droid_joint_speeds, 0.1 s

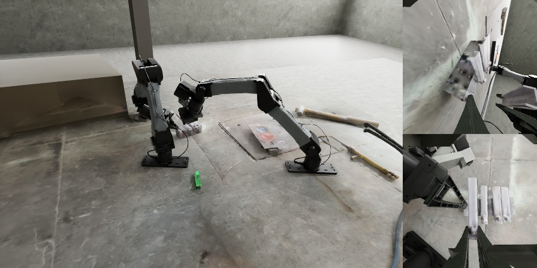R joints 77 139 129 -53 19 39, 187 240 95, 41 35 -84, 56 -83 -7, 15. L joints 30 110 55 -76 48 51, 214 291 49, -1 -87 -50, -1 -50 87, 0. Camera -862 96 675, 85 6 -52, 7 -100 0

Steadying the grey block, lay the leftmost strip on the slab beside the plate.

[-0.06, -0.10, -0.09, 0.01, -0.05, -0.11, 1.00, 0.00, 0.00, 0.00, 0.00, 0.00, 0.00, 1.00]
